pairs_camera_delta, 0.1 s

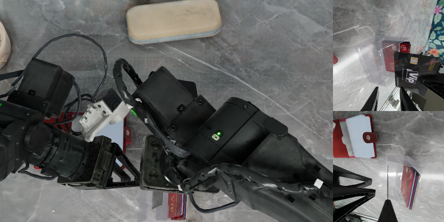R -4 91 641, -28 29 92, 96 15 25, 0. L -58 103 673, 74 39 54, 63 -14 -76, 32. Camera 752, 0 -35 -94

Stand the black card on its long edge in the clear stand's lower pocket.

R: position x=+1 y=+9 z=+17 rotation rx=-1.9 ry=+0.8 rz=-0.8 grip=-1 | L: position x=+0 y=+0 z=+0 rotation rx=+0.1 ry=-0.1 rz=+0.0 grip=+1
